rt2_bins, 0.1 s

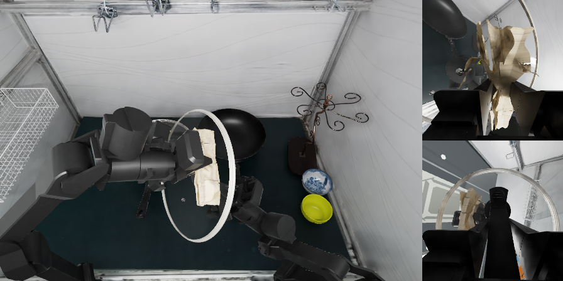R 166 -73 362, 30 75 59, 19 56 -81, 26. L 158 -57 468, 33 -82 -47, -17 -54 83, 20. Camera -136 -66 890, 65 -2 -76, -2 -100 0

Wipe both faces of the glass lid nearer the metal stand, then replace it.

0 129 128 127 128 129 128 255 130 130 124 129 129 128 255
